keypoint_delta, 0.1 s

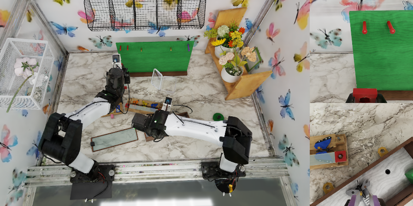R 46 777 310, 19 80 56, 95 0 -32, 28. L -170 699 556, -4 28 96, 100 2 3, 22. Camera 901, 0 89 45, 100 0 0

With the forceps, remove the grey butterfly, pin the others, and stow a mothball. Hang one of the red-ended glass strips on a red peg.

R501496500503500498494501501 L499478513497475505507476505
